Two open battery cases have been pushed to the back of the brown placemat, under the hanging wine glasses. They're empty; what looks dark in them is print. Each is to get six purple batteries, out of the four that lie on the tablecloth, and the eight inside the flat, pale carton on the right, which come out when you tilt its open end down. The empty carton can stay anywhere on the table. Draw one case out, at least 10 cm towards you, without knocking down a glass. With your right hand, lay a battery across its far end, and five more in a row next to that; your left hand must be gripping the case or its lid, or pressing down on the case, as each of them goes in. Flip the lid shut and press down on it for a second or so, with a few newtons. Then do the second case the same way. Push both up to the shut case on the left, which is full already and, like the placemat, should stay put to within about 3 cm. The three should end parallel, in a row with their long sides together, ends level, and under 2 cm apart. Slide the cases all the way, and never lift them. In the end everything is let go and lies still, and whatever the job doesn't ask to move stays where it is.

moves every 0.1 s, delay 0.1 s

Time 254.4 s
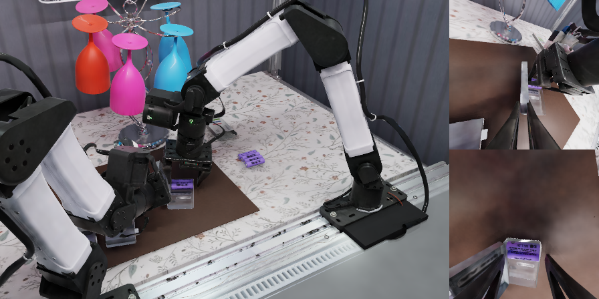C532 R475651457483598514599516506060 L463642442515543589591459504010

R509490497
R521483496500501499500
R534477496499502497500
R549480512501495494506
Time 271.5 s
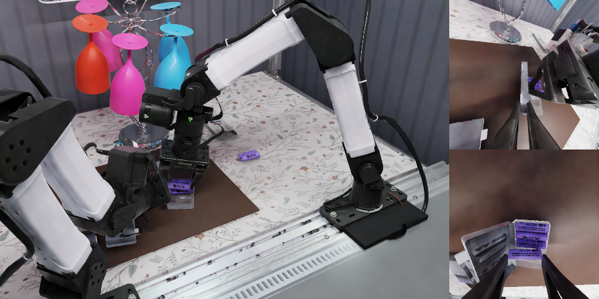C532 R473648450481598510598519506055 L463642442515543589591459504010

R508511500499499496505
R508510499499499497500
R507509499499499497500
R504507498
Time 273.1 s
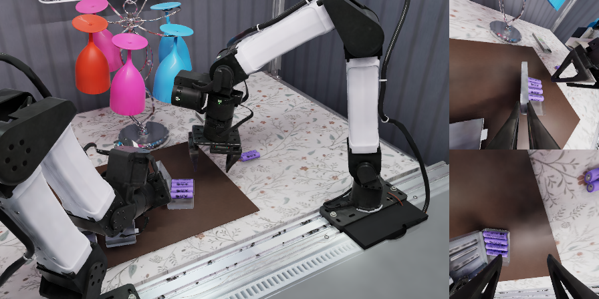C532 R495644464489599511598510516070 L463642442515543589591459504010

R544495550507468493500
R542498549507475494500
R541500549506481495500
R529503540506488498500
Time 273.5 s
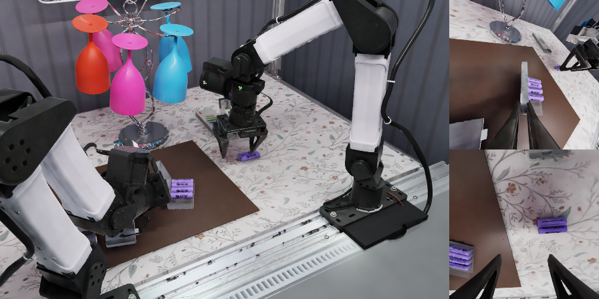C532 R510646481494599512593501537070 L463642442515543589591459504010

R518504533506493501500
R506506518506494502500
R499508509505496503500
R497508504504497502500
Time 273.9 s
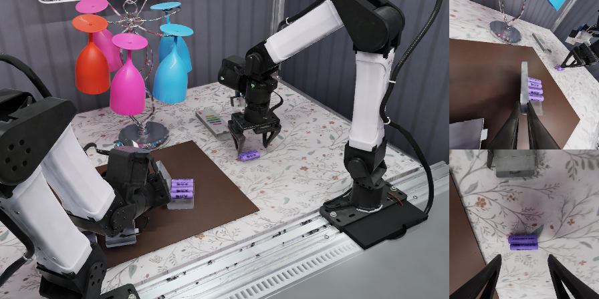C532 R515650488494599514591500541070 L463642442515543589591459504010

R497509503503498501500
R498508502
R500509500501499499500
R501505500
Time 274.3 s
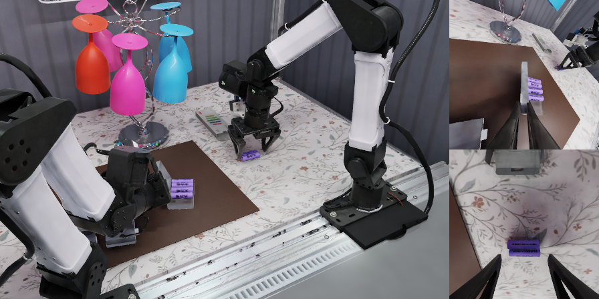C532 R515653488493599515591500543070 L463642442515543589591459504010

hold
hold
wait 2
R500500501501500500495
R501499501501501500495
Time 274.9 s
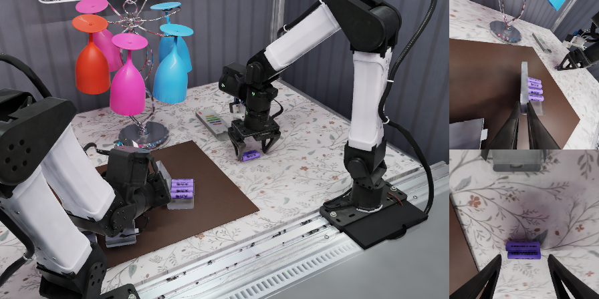C532 R515653488493599515590500543068 L463642442515543589591459504010

R501499501501501500492
R500499500501500500492
R500498500500501500492
R499498500500501501492
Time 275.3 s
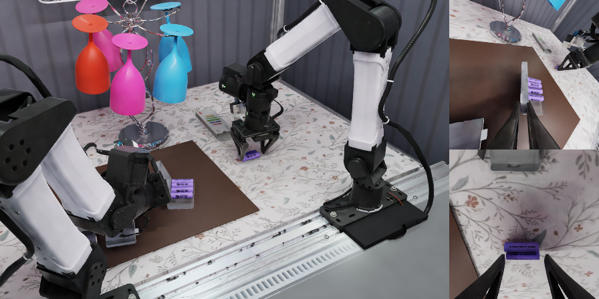C532 R516653488494599515590499543056 L463642442515543589591459504010

R499493500500501501492
R499489500500500501492
R502480498499500500492
R503472497499500499495
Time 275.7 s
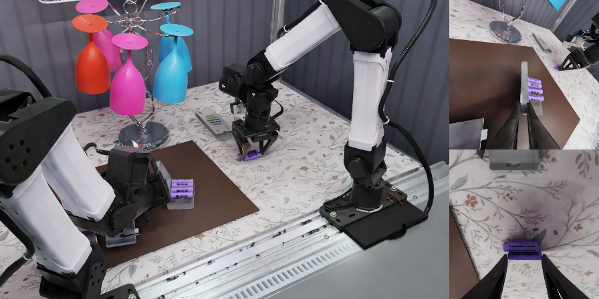C532 R517653488495599515590498543051 L463642442515543589591459504010

R486470480498505502495
R470474463497509504506
R458481447495519506500
R455484443493528508500
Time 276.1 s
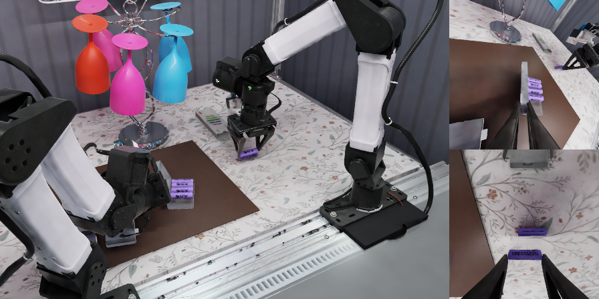C532 R509646478493599514592501540051 L463642442515543589591459504010

R455487445492531509500
R456491445492529508500
R457496444492524506500
R456497443492520505500
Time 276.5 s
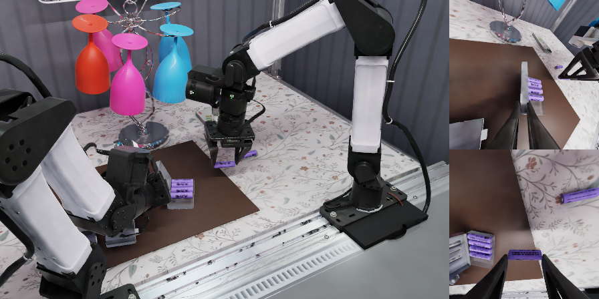C532 R495644460488599511598510519051 L463642442515543589591459504010

R456499448493515505500
R457499452494511505500
R461503469495508503500
R463505483496507502500
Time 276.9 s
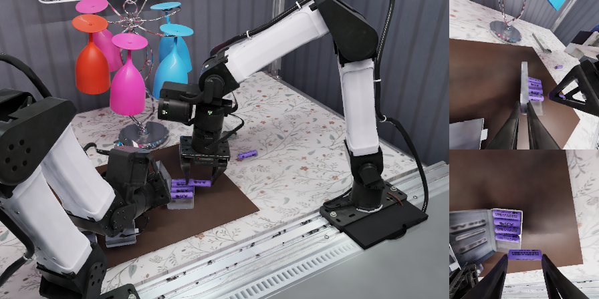C532 R482645445485599509599514510051 L463642442515543589591459504010

R475504494497505502500
R486501498498503501500
R494497498
R494496498
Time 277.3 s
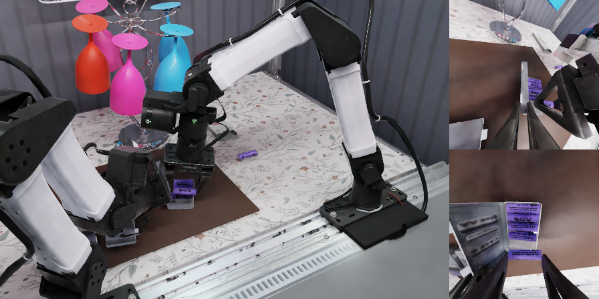C532 R477647443485599508599514506051 L463642442515543589591459504010

R494496498
R494496498
R496498498
hold
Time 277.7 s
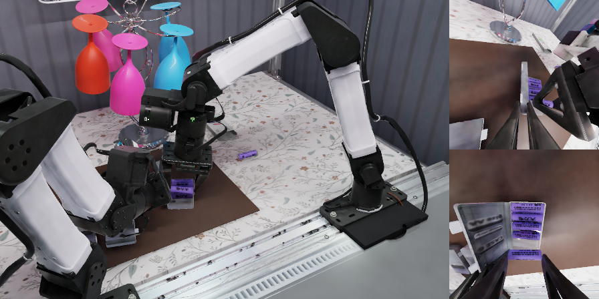C532 R475645443483598508598516506051 L463642442515543589591459504010

R502501499
hold
hold
hold
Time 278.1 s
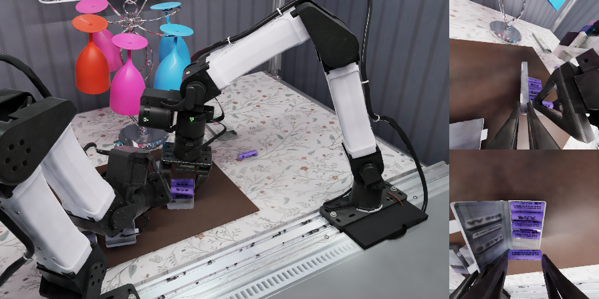C532 R476646443485599507599515506051 L463642442515543589591459504010

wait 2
R497505500
R496510500500498501500
R495514500
R495516501
R499515502
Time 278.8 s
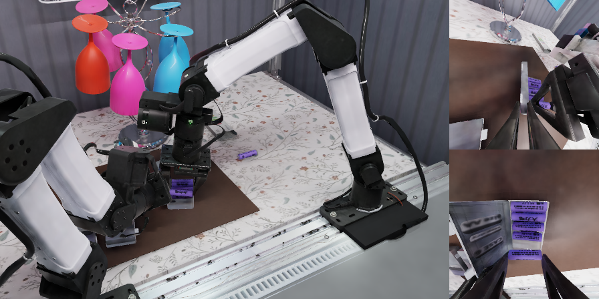C532 R474648443484598507599516506051 L463642442515543589591459504010

R503513503
R506510508
R506507513
R505505511
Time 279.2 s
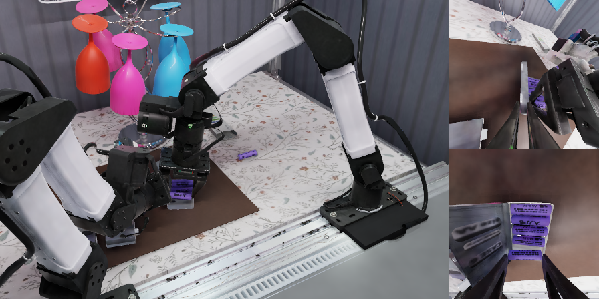C532 R474650444484598506599516506051 L463642442515543589591459504010

R504504506
R504504501
R504504500
R504504500
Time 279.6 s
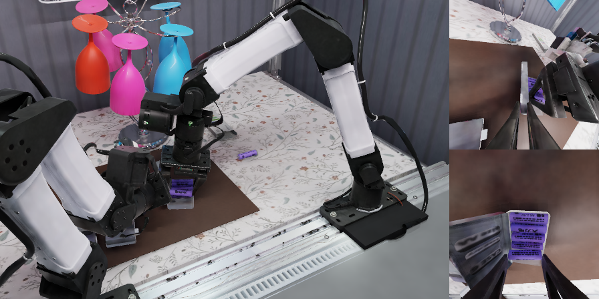C532 R474650446484598506599516505051 L463642442515543589591459504010

R504504500
R503503500
hold
hold
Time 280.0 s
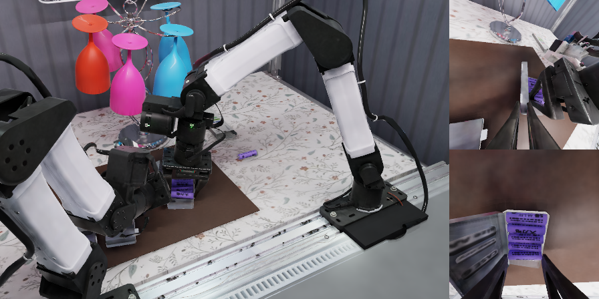C532 R475651446484599506599516507051 L463642442515543589591459504010

hold
hold
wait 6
R501499500500501500514
R501499500500501500509
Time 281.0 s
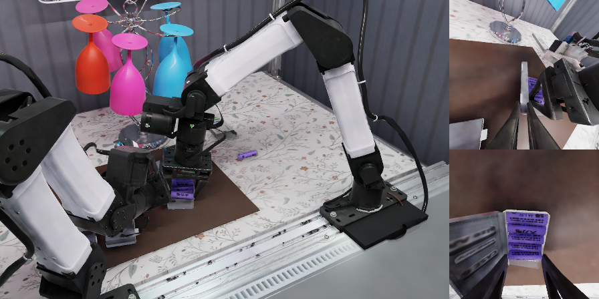C532 R475651446484598506598516507055 L463642442516543589591459504010

hold
hold
hold
hold
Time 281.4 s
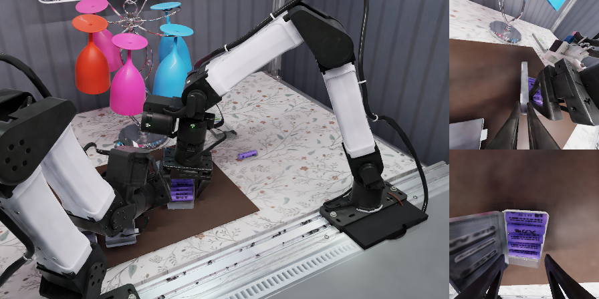C532 R475651446484599506599516507060 L463642442516543589591459504010

hold
R502498500
R505497499
R508494498
R510492498
R520484499500501499500
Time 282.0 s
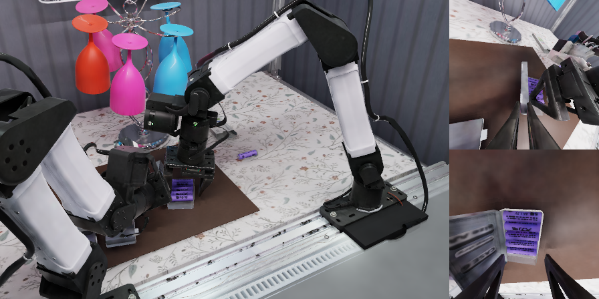C532 R477649446483598506598516506060 L463642442516543589591459504010

R531478501500502498500
R539481522502496496506
R541488542504490494506
R542498559507479492508
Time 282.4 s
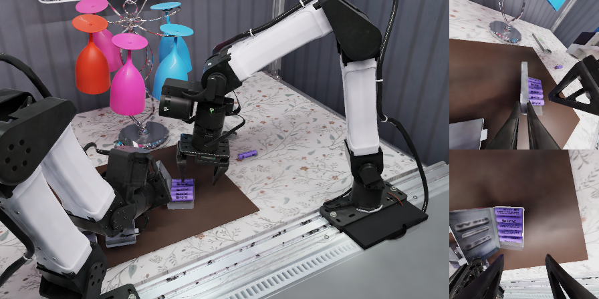C532 R487641451483598507598516506065 L463642442516543589591459504010

R542504563509469490505
R541506560509466490500
R539506560509467491500
R538508559508474492500
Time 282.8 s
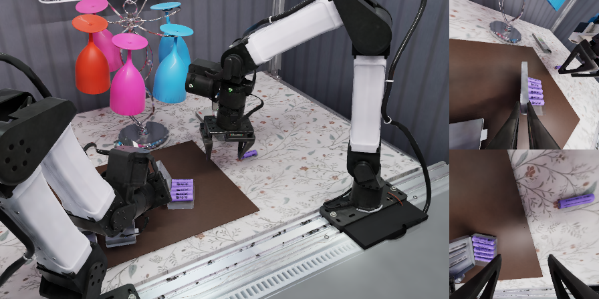C532 R501642473490599512596507527070 L463642442516543589591459504010

R535510559507480494500
R524512548506486497500
R513514538505490500500
R502517521503492501500
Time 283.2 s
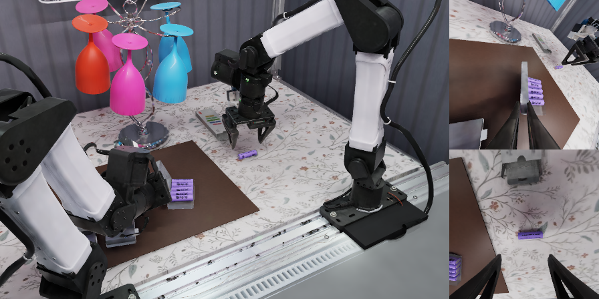C532 R513645490494599516593500536070 L463642442516543589591459504010

R496520511502493501500
R494522504500495500500
R496523501499496500500
R497520500499497499500
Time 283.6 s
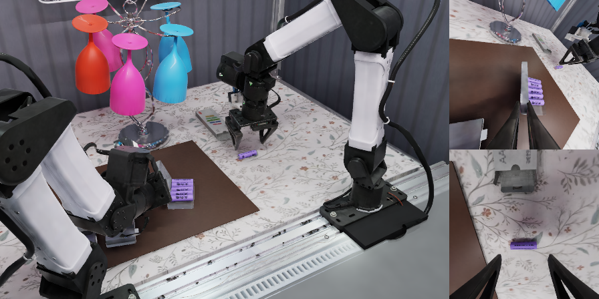C532 R513649491493598517592500540070 L463642442516543589591459504010

R498518500
R497514500
R497512500
R497510501
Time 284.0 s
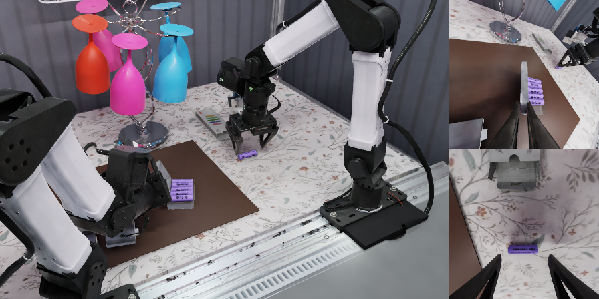C532 R514651491492598517591500541070 L463642442516543589591459504010

R497510501
R498510500
R498508500
R498504500
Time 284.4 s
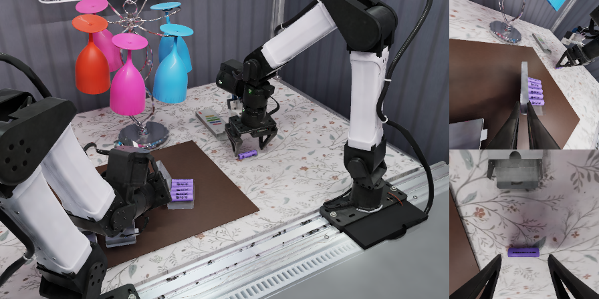C532 R513653491493598516591499542070 L463642442516543589591459504010

R499502500
hold
hold
hold
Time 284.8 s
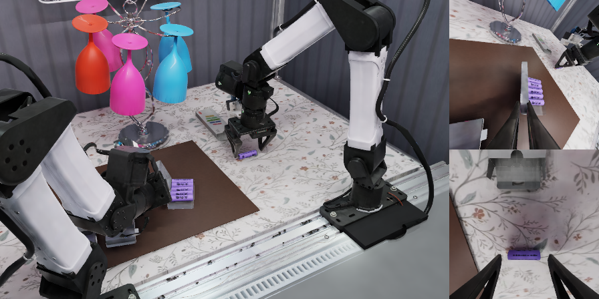C532 R513653491493598517591499542070 L463642442515543589591459504010

hold
R500500498499500500495
R500500498499500500495
R501500498499501500492
R501500498499501500492
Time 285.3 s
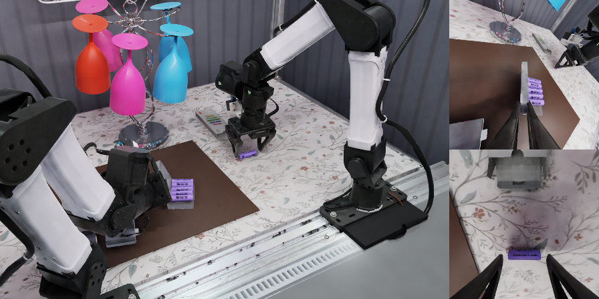C532 R513653491493598516591500542063 L463642442515543589591459504010

R501500499499501499492
R501500499499500499492
R501495499499500499492
R500489500500500500492
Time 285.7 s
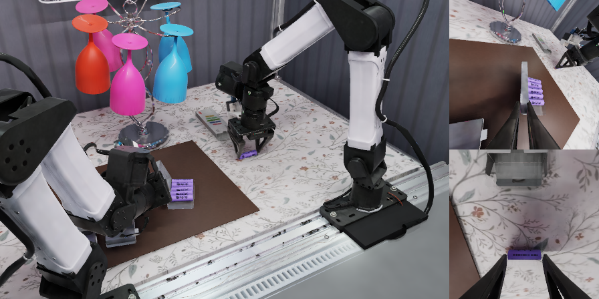C532 R513654491493599515590500543051 L463642442515543589591459504010

R502480499500500499492
R503472498499500499495
R487470480499505502495
R471471462498509505506
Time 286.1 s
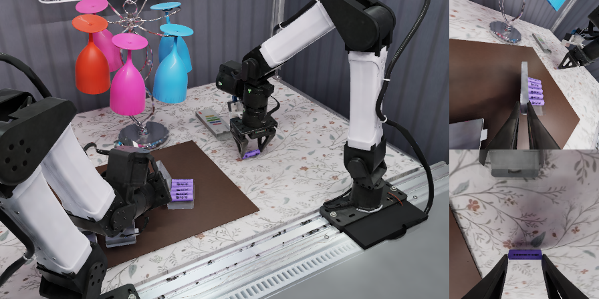C532 R515650489496599513591498541050 L463642442515543589591459504010

R459476445496519508500
R454479440494528510500
R455480442494530510500
R455482444494528509500
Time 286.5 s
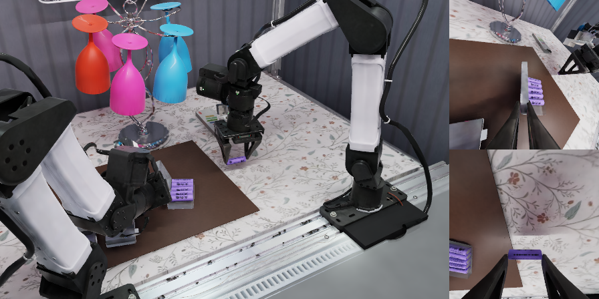C532 R502646470492599509596505528050 L463642442515543589591459504010

R456488443494524508500
R458494442494521506500
R459497445495516506500
R456496449496512506500
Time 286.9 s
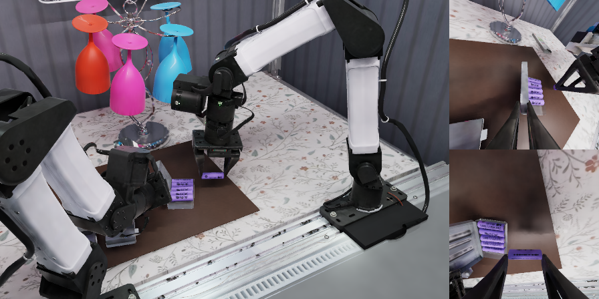C532 R489645450489599505599511513050 L463642442515543589591459504010

R457499468497509506500
R458501484498507505500
R471500496499505504500
R482496500500504504500
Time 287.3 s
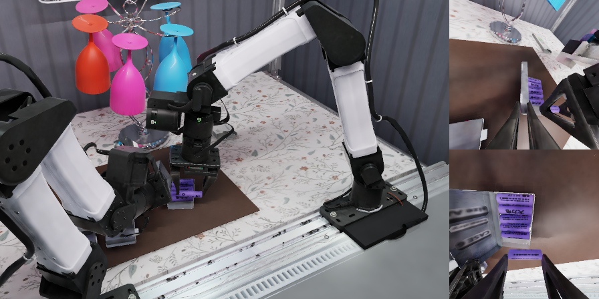C532 R478647441487599503599512507050 L463642442515543589591459504010

R490493501500502504500
R491492501501502504500
R491491500501501504500
R491492501501501504500
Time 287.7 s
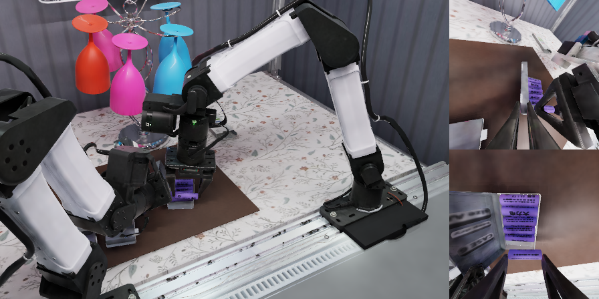C532 R478648441487599503599513505050 L463642442515543589591459504010

R491492501501501503500
R493493501
R496495501
hold
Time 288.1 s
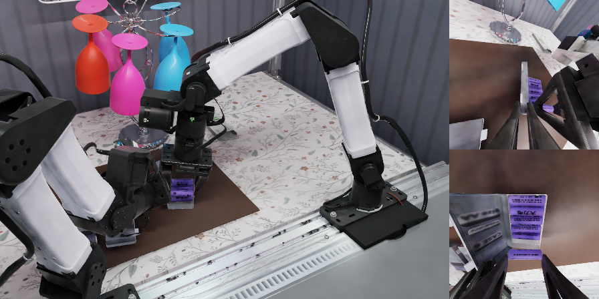C532 R475646441484599503599516504050 L463642442515543589591459504010

R501500502
hold
hold
hold
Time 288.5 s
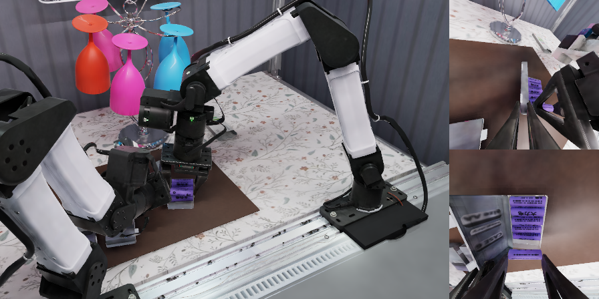C532 R475646441484599504599516504050 L463642442515543589591459504010

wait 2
R499505499500498500500
R497510498500497500500
R496514498500497501500
R495518498
R499519499
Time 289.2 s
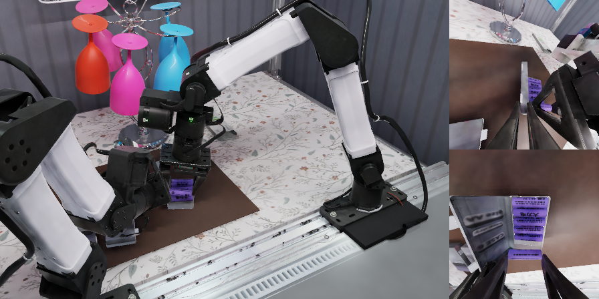C532 R474646441482598504598517505050 L463642442515543589591459504010

R504520499500498498500
R507517501500498497500
R506513502500498498500
R506511505
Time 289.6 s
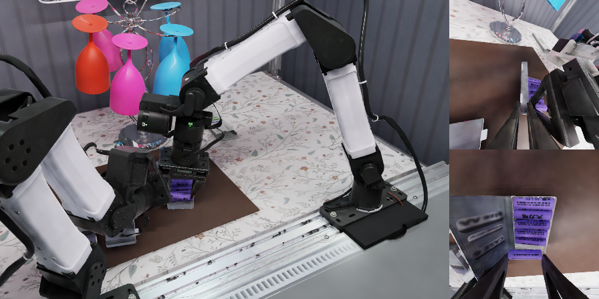C532 R473648441482598504598518506050 L463642442515543589591459504010

R507510506
R507509506
R507508504
R506507501
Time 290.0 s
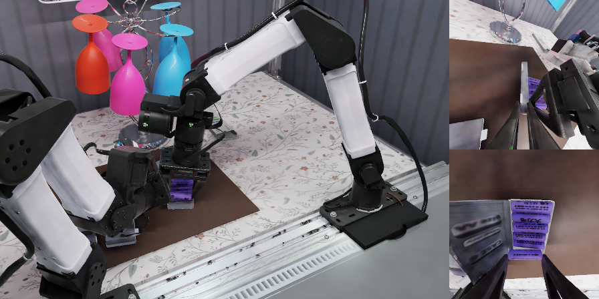C532 R474649443483598505598517506050 L463642442515543589591459504010

R505506500
R505506500499499499514
R505506500499499499510
R505505500499499499505
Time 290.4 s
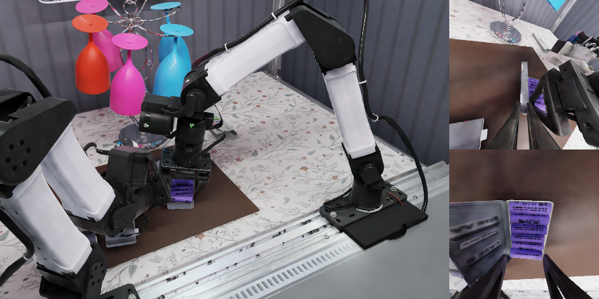C532 R475650443484599504598516507062 L463642442515543589591459504010

R502502500
hold
hold
hold
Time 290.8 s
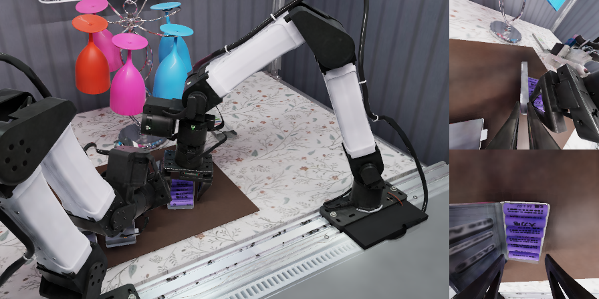C532 R476651443484599504598516507060 L463642442515543589591459504010

R503498498
R505497498
R508493498
R508487497
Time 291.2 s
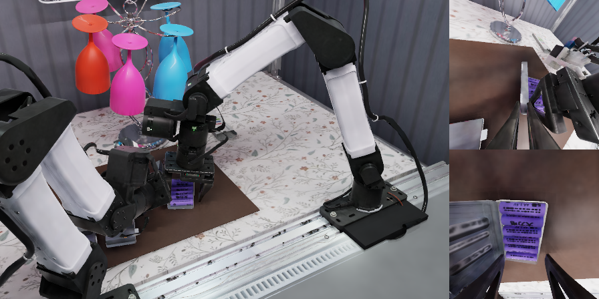C532 R477652443485599504599515507060 L463642442515543589591459504010

R513482499500501500500
R520481502500502499500
R524483502
R526485502500502499500
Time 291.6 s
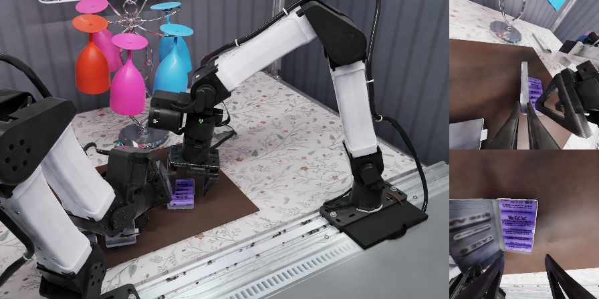C532 R481646443483599504598517507060 L463642442515543589591459504010

R518490501
R511495501
R505498501
R504500501
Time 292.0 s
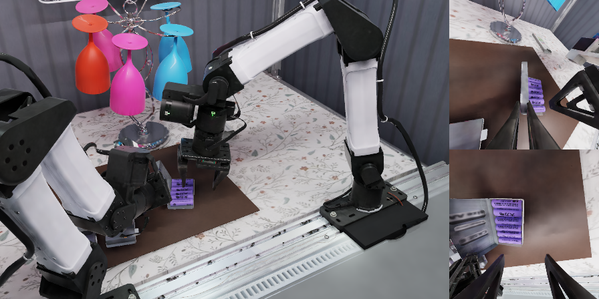C532 R484644443482598504598517507060 L463642442515543589591459504010

R504500500
R504499500
R503499500
R502499500
hold
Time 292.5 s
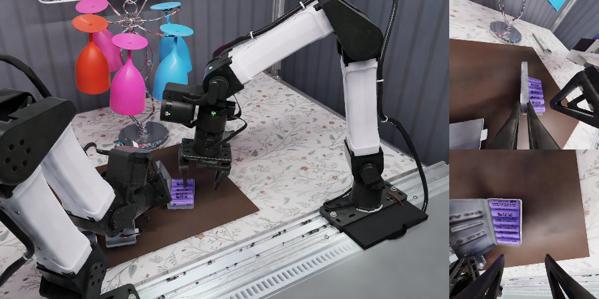C532 R485644443484599504599516506060 L463642442515543589591459504010

hold
hold
hold
hold
R519494511503496498500 L506500503500500500525
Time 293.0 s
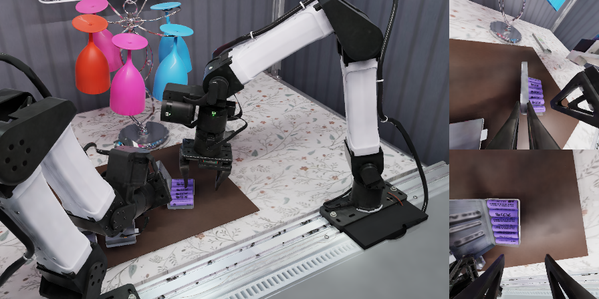C532 R486644443484599504599515506060 L463642442515543589591459504010

R538489523505492496500 L513499505500500499525
R560486533508486492500 L516497509500498500535
R570487537510480488500 L516493512500496501521
R572490536511477486500 L513495511498496505522
